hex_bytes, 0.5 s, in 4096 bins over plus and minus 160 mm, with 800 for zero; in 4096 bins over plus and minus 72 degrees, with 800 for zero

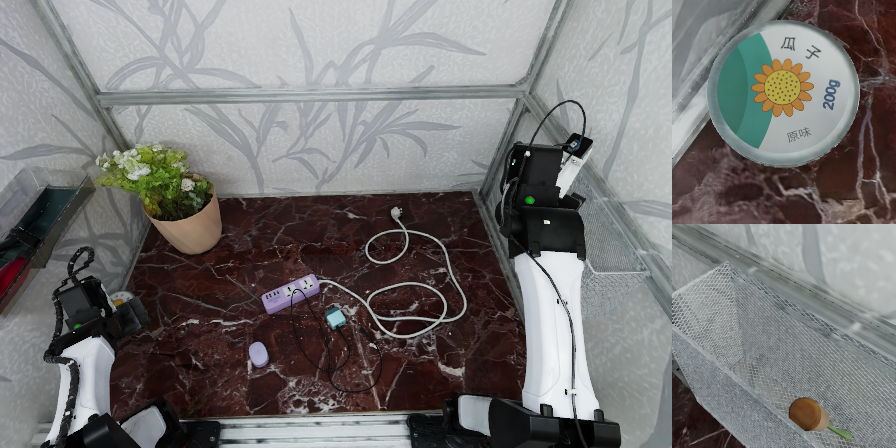R 385 460 458, 70 39 60, 66 -3 -76, 54. L -516 770 367, -37 78 50, 81 1 58, 91. Camera 896, -1 76 65, 100 1 0

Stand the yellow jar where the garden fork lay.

80080080080080080065D82E7EC8957FB80A800003
